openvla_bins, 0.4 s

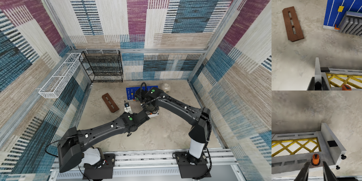R 107 145 692, 14 45 88, 97 -25 -2, 23. L -50 190 692, -18 -2 98, 96 -23 17, 10. Camera 799, -1 -63 -77

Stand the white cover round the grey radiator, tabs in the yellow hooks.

148 124 127 168 108 139 104 128 128 128 128 128 128 10
